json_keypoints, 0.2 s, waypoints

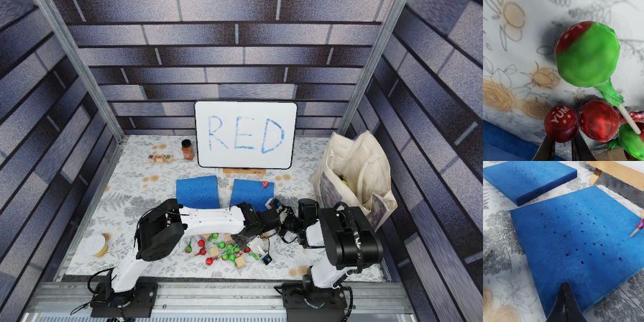R 272 -179 31, 52 69 -51, 81 -59 2, 0. L 190 -92 17, 21 2 -98, -60 79 -12, 17. Camera -142 -76 873, 64 0 -77, 0 -100 0
{"right": {"points": [210.0, -261.6, 91.9, 263.8, -172.9, 30.9, 280.0, -184.7, 31.2]}, "left": {"points": [163.9, -93.7, 134.4, 178.3, -76.9, 14.9, 200.8, -106.4, 19.3]}}

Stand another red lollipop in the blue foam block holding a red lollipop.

{"right": {"points": [205.6, -263.1, 85.7, 258.3, -177.3, 19.7, 274.1, -189.5, 19.5]}, "left": {"points": [164.8, -93.9, 134.4, 184.5, -85.0, 15.9, 196.5, -100.8, 18.4]}}
